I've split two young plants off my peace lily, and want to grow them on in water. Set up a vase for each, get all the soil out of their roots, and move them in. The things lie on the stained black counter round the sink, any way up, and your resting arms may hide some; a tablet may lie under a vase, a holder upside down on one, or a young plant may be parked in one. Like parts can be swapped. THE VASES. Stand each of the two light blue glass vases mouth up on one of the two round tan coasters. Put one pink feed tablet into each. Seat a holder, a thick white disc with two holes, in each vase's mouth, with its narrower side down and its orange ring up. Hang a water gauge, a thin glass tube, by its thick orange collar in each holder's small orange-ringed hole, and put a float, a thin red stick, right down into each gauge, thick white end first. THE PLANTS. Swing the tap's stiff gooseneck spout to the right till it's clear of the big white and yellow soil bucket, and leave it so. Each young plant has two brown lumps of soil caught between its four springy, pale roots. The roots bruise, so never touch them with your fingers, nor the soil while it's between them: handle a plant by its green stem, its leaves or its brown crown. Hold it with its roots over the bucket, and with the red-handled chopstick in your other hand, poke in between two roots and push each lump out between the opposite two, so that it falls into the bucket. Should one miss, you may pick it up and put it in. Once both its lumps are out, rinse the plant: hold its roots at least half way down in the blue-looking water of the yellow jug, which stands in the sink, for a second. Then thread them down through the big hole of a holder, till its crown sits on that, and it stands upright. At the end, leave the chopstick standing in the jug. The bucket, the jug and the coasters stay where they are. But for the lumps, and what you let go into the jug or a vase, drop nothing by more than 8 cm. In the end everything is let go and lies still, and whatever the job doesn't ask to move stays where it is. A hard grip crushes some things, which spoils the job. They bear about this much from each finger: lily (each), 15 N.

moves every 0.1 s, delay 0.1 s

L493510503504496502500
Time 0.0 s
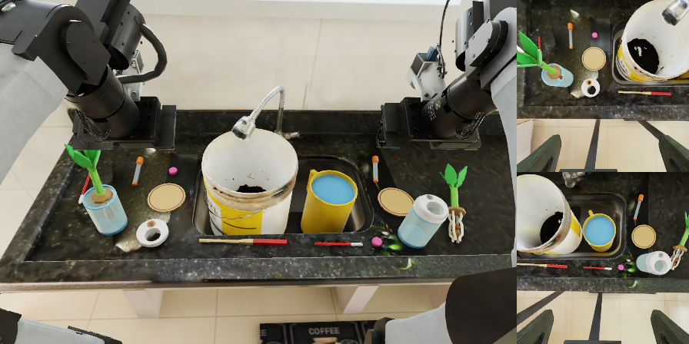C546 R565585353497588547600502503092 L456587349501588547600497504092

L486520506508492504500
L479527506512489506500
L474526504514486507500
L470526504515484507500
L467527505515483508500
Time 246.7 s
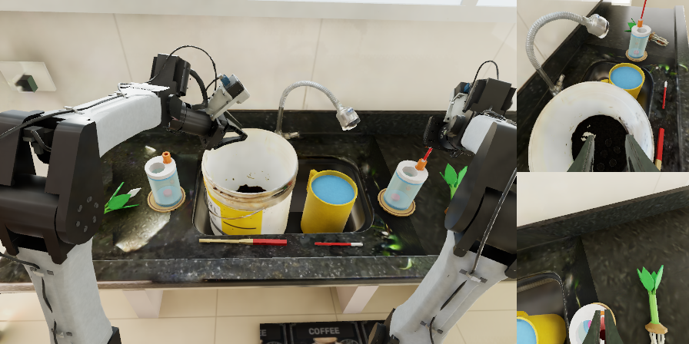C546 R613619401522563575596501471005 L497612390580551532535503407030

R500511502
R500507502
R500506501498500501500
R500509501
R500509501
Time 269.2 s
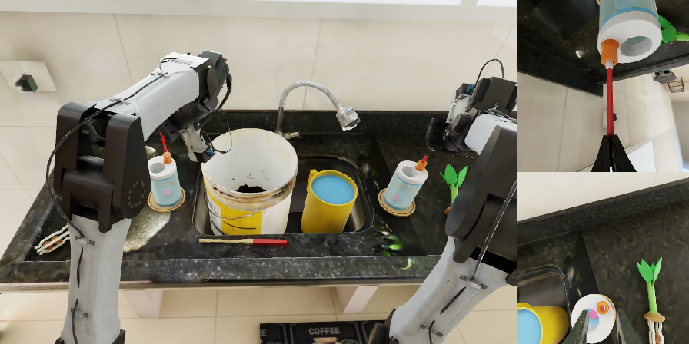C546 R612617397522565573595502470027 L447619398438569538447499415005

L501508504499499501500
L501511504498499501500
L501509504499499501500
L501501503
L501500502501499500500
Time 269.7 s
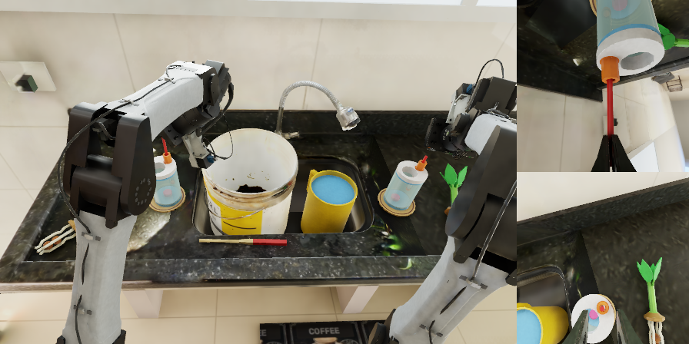C546 R612617397522565573595502470027 L447625399437570534447495415005

L501501502501499500500
L501504502500500500500
L501503502
L501504502499499500500
L500506501499499501500
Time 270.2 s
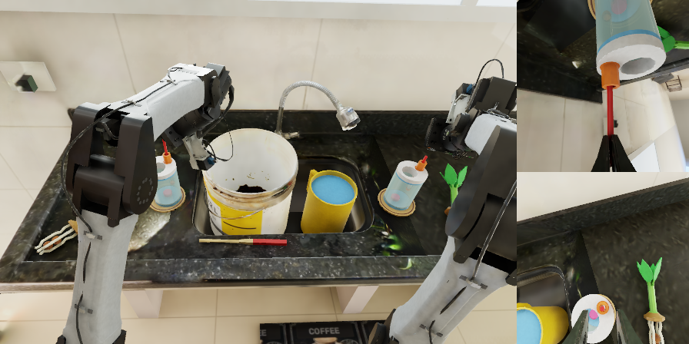C546 R612617397522565573595502470027 L447626399437570533447493415005

L501507501499500501500
hold
hold
hold
hold
L500499500500499500524
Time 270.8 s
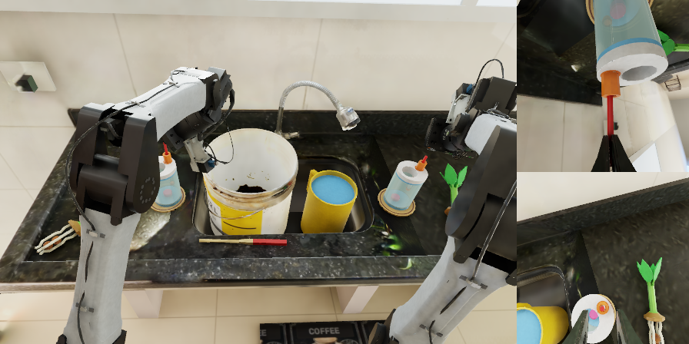C546 R612617397522565573595502470027 L447629399437571532447491415005

L500499500500499500524
L500499500500500500513
L500498501
L500498500
L500498500
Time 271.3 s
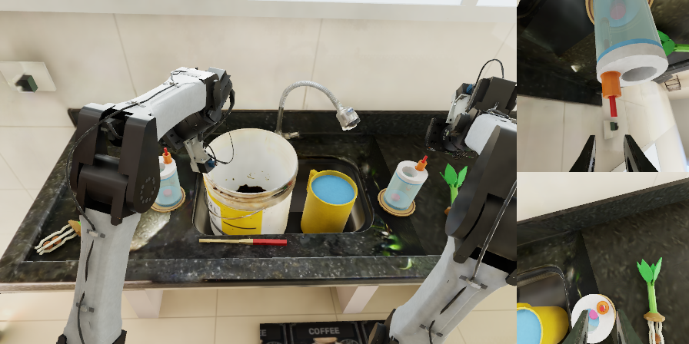C546 R612617397522565573595502470027 L447629399437571532447491415028

L500498501
L500498501
L500498501
L500498501
L500498501
L500498501
L500498501
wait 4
R486504496500493500500 L501492499502500500500
R472509492500487500500 L501483498504500499500
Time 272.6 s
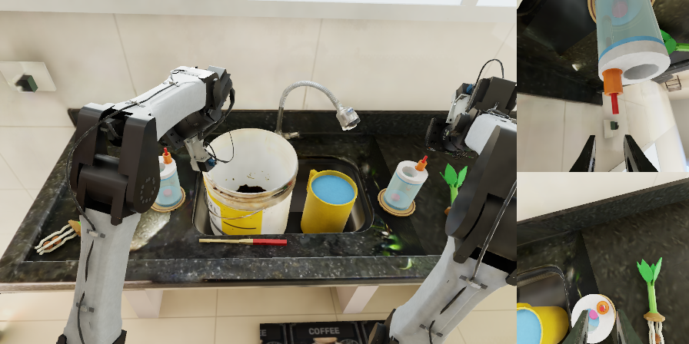C546 R612617397521565573595502470027 L447628399437570533447492415028

R466511489500484500500 L501479498505500499500
R460510487500481499500 L508470496506500499500
R455509487501478499500 L515460493506500498500
R459507489501480499500 L516459495507500498500
R458508488502479499500 L513469498508500498500
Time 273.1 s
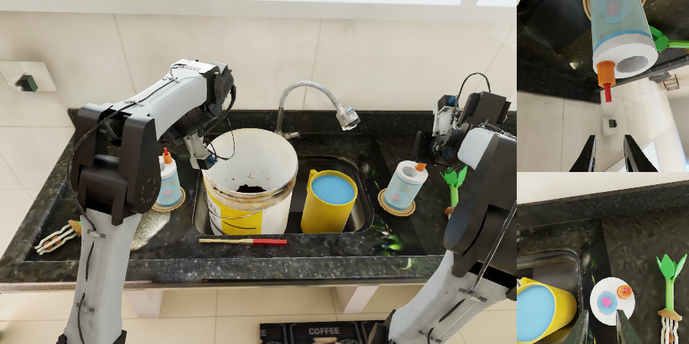C546 R601622392508566575599502487027 L448623398437571532448491415028

R456510487502478500500 L506481499506499499500
R459510487501480500500 L502486498505499499500
R458510488502479500500 L502486499505499499500
R455511486502478500500 L502487498504500499500
R459510487501480500500 L502487498504500499500
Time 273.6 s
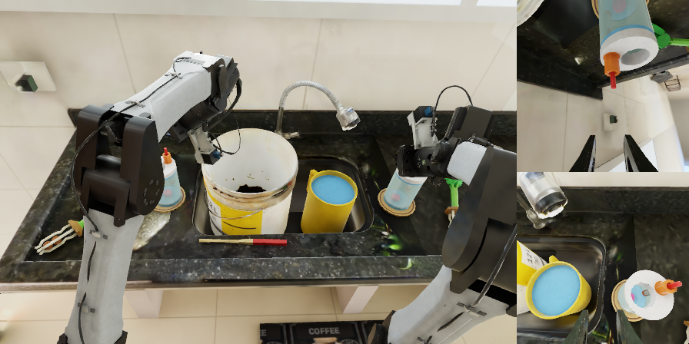C546 R587626387491565575599502510027 L451620398437570533448494415028

R458510486502479500500 L501488498503500499500
R456510484502478500500 L501489498
R459510485501480500500 L501492498
R458510485502479500500 L501496499
R456512483502478501505
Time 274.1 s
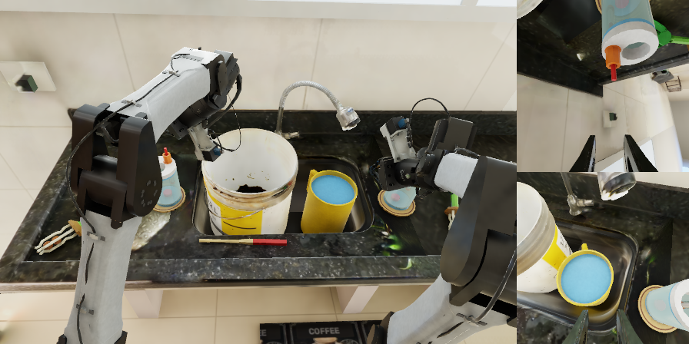C546 R573630382474565572594502533027 L451617397438570535448497415028

R460512483501481501500
R458511483501480501500
R457511481502479501500
R460510482501480501500
R460512481501480501500
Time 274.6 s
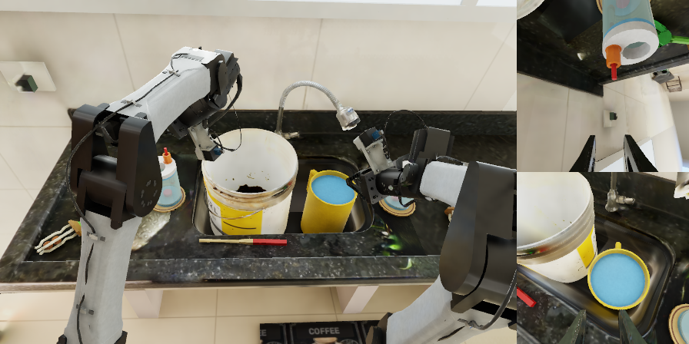C546 R559635377457564564584502554032 L451617397438570536448497415028

R457512480501479501500
R461513480500481501500
R461513480500480502500
R459515479500479502500
R462516479499481502500
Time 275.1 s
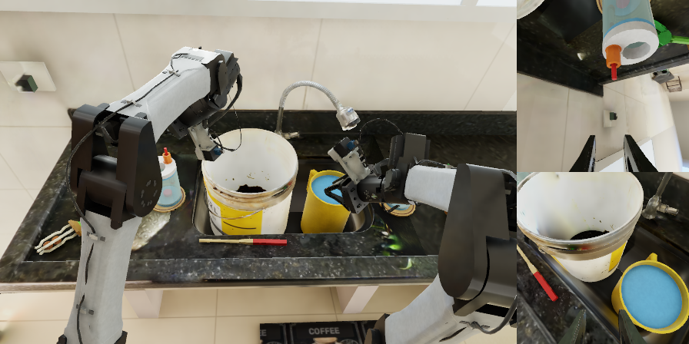C546 R545637372444563554569500572032 L451617397438570536448497415028

R461520477498481502500
R459521477498480502500
R463520479497481502500
R463519479498481502500
R461518478499480502500
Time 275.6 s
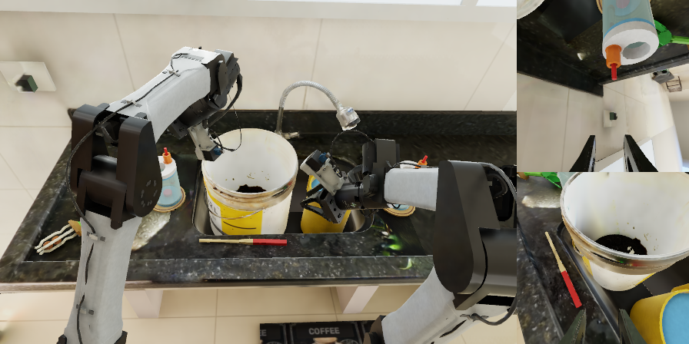C546 R531642366433563540551500586032 L451617397438570536448497415028

R464516479498482502500
R465519479498482502500
R465520480499482502500
R465520480499482502500
R473522485499487502500
